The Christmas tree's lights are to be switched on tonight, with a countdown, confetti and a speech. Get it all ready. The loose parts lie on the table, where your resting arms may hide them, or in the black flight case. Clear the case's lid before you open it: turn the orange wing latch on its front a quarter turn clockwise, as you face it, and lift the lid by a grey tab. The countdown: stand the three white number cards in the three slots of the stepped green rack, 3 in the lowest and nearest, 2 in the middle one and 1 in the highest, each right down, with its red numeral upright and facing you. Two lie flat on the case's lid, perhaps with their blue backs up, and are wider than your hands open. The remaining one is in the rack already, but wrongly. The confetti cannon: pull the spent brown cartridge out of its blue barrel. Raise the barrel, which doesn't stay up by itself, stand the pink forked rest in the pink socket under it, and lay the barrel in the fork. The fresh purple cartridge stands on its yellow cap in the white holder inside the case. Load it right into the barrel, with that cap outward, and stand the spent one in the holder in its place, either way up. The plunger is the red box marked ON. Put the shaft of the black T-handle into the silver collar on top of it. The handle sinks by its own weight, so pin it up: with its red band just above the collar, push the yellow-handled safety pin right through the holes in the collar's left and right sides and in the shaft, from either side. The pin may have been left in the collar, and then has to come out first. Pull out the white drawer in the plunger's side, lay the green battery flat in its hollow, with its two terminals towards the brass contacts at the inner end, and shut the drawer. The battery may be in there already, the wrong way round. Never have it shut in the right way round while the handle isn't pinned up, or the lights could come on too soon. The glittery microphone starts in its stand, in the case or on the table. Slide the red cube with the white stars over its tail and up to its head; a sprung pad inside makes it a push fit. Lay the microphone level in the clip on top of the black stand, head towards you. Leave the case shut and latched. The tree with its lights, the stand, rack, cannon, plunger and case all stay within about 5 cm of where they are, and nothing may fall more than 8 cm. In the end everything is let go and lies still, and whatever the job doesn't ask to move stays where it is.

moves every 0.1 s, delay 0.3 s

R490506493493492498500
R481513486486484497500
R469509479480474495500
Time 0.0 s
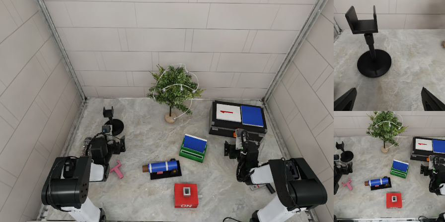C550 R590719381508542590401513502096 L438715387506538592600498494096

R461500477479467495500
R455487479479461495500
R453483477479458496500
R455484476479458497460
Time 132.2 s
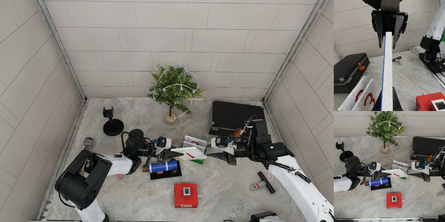C550 R542676342415549522489524404031 L521684347600502492492519402010

R501495497498498502500
R500496498
R500498499
hold
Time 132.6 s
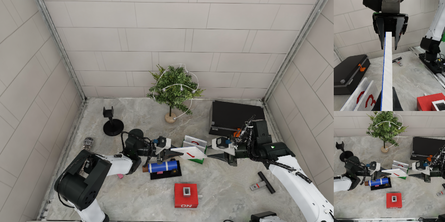C550 R542675341415548520490523403031 L521683347600501492492520402010

R500502501
hold
hold
hold
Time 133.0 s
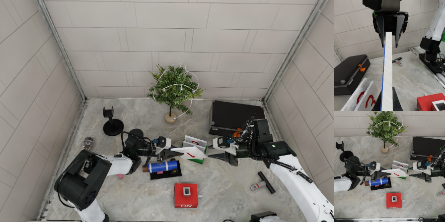C550 R542675340414547519491522403031 L521683347600501492492520402010

hold
R497497507494506502508 L494498505492494499491
R493495513488511505508 L488495511484489498491
R487492520480517509505 L480491516474482495491
R483490526474522511500 L472490520466476493491
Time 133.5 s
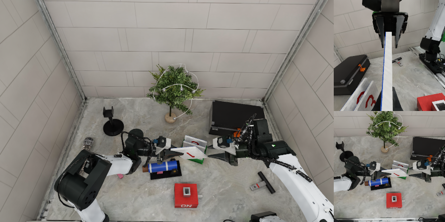C550 R542675341414547519490521403034 L521683347600501492492520402010

R479488527470523514500 L470487523461473489491
R479487528467525516500 L470482524459472484491
R479484527466525518500 L474478524459474479491
R478482525466524520500 L475476524460475475491
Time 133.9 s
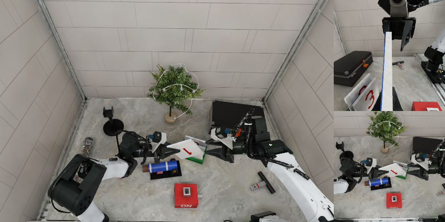C550 R538672346412543522474497403039 L515679350600497509509495401010

R478481521465522522500 L475476524461477471491
R479480519464521523500 L474476523462478469491
R481481516462519524500 L474479521464481466491
R482480514462518525500 L473481521465482465491
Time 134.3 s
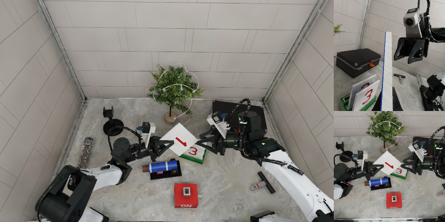C550 R531666352410534527460461417039 L508671356593487535526458413010

R483480511462516526500 L471486521466484463491
R483479509464514526500 L469489520467485462491
R481481510469511523500 L469491518469487461491
R480483511474509520500 L471493515471488461491
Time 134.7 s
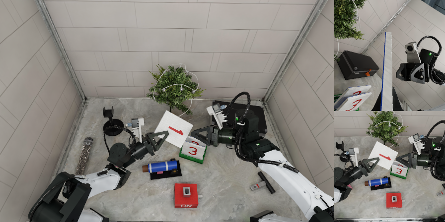C550 R525660355408523531463425445039 L503664361580477555521425438010

R479491511482507514500 L474494512476490465491
R479495511490505509500 L477496509479492468491
R486496509496505505500 L482499506485494476491
R492493508500505504500 L487501503489496483491
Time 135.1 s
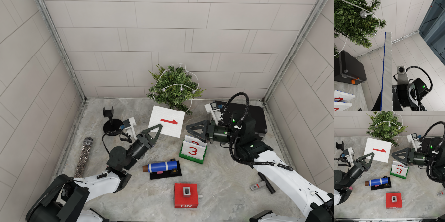C550 R519656356406514531477407472039 L497661365564471571498407463010

R497489507503505503500 L490503502493497490491
R498488506505504503500 L492504501496498494491
R498489506505504503500 L494506500497498496491
R498489505506504503500 L495507500498498498491
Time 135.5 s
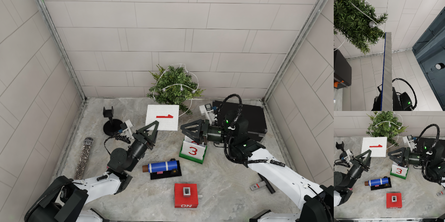C550 R516658357406514530479404480039 L494658367556468577482405474010

R499490504505503502500 L496507500498498498491
R499494503503502501500 L497506500
R500497502 L499504500
R500498501 L500503500
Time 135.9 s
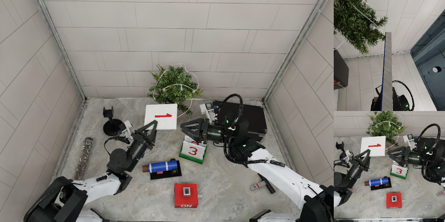C550 R516656358406512533480405477039 L493659367554468578479405475010

L501503501
L501503501
L501503501
hold
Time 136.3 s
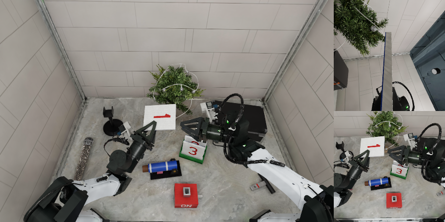C550 R516655359407511534480405476039 L493659367553468578478406475010

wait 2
R490500501500500499500
R480499504501500498500
R476501506
R478506509
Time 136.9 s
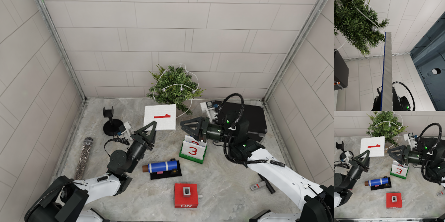C550 R515654359407510534480405475039 L493659367553468579479405476010

R484509511499503498500
R487508510500503499500
R493505508
R497502505
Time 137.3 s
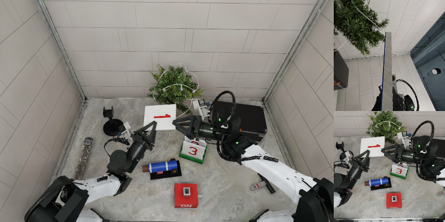C550 R507654360406511533480405475039 L493659367553468579479405476010

R500499504
R500499503
R500500503
R500500503
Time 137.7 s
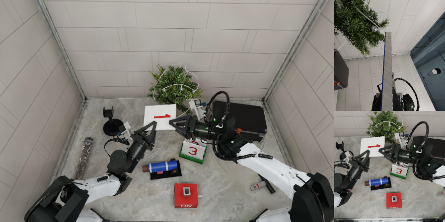C550 R505655361407512534479406475039 L493659367553468579479405476010

R500500502
hold
hold
hold
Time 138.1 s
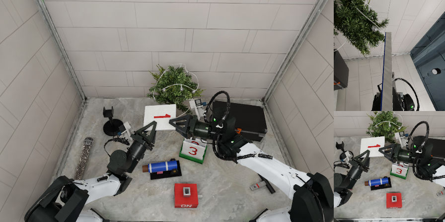C550 R505655361407511534479406474039 L493659367553468579479405476010

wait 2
R500500500500500500461
R500500500500500500461
R500500500500500500483
R500500500500500500492
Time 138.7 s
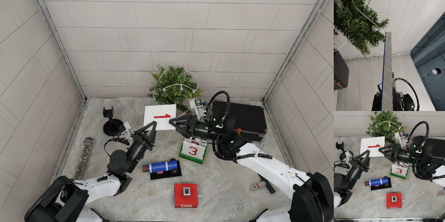C550 R505655362407511535479406474017 L493660367553468579479405476010

R500500500500500500492
R500500500500500500492
L500501500500500501522
L500501500500500501522
L495504493500500501518
L490507485
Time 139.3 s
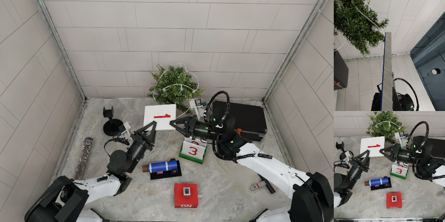C550 R505655362407512535479406475009 L493659367553468579478405476012

L483510475
L479506468
L482502471
R500498500 L485498477503501498500
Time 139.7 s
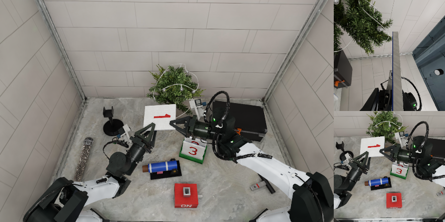C550 R505655362407512535478406475009 L491664364553471579481404478030

R500498500 L491495487503501499500
R500498499 L495496493
L499497497
R500498500 L500498498
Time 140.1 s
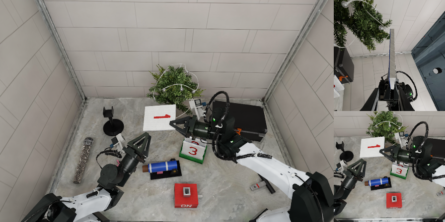C550 R505655362407512535478406475009 L485665356553469579480405477030

L500497498
L499497498
L499498499
hold
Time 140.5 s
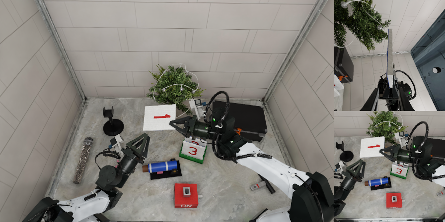C550 R505655362407512535478406475009 L485665356554469579480405477030

hold
hold
R505502502501501495492 L507513509495499508500
R509506506501501491492 L513527518491499518500
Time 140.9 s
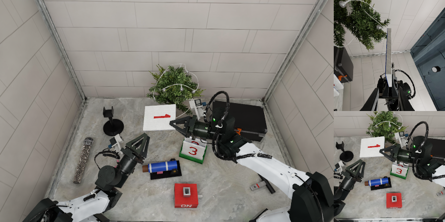C550 R505655362407512535478406475009 L485665355554469578480405476030

R516507509503502485492 L520543530486500530500
R521510509503502481492 L524550538483502538500
R531512510504502476492 L523558538480505542500
R537514508504501472492 L520565533478507544500
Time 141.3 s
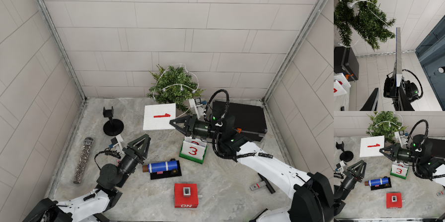C550 R506654362407514535476407473009 L486669358556477580488403481030

R544514504505499468492 L514569523476511544500
R549515499505498466492 L510571516474514544500
R550519494503495465492 L503567505473517542500
R549525491501494465492 L498564496471520540500
